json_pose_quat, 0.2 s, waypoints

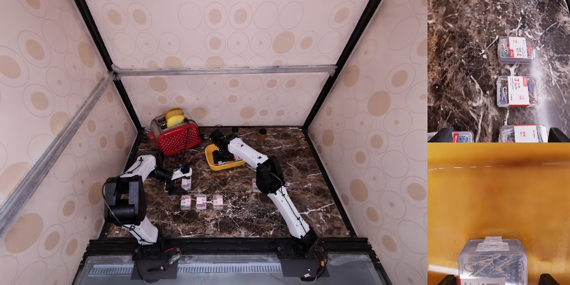R 446 12 35, 26 4 -97, 19 -98 1, 63. L 250 191 115, -8 -75 -65, -100 2 10, 80. Camera -140 57 880, 65 0 -76, 0 -100 -1
{"right": {"position": [0.446, 0.012, 0.035], "rotation": [0.008, -0.987, -0.095, -0.132], "gripper": 0.063}, "left": {"position": [0.250, 0.191, 0.115], "rotation": [0.326, 0.651, -0.635, 0.258], "gripper": 0.080}}

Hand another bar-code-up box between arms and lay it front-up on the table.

{"right": {"position": [0.440, 0.013, 0.026], "rotation": [0.010, -0.987, -0.103, -0.119], "gripper": 0.062}, "left": {"position": [0.266, 0.179, 0.146], "rotation": [0.375, 0.630, -0.606, 0.309]}}
